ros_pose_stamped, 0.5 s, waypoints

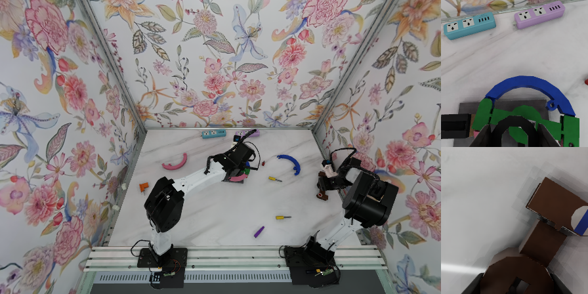R 325 -482 18, 34 3 -94, 11 -99 1, 54. L 388 0 178, 74 -8 -67, -14 -99 -5, 39. Camera -128 70 892, 63 -1 -77, -1 -100 0
right_pose: {position: {x: 0.3254, y: -0.4822, z: 0.0183}, orientation: {x: -0.983, y: -0.055, z: -0.174, w: 0.006}}
right_gripper: {position: 0.0538}
left_pose: {position: {x: 0.3884, y: 0.0001, z: 0.1777}, orientation: {x: 0.909, y: -0.075, z: 0.409, w: 0.008}}
left_gripper: {position: 0.0388}

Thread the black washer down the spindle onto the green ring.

right_pose: {position: {x: 0.3254, y: -0.4822, z: 0.0184}, orientation: {x: -0.983, y: -0.055, z: -0.174, w: 0.005}}
right_gripper: {position: 0.0131}
left_pose: {position: {x: 0.3970, y: -0.0124, z: 0.1865}, orientation: {x: 0.901, y: -0.072, z: 0.425, w: 0.036}}
left_gripper: {position: 0.0000}
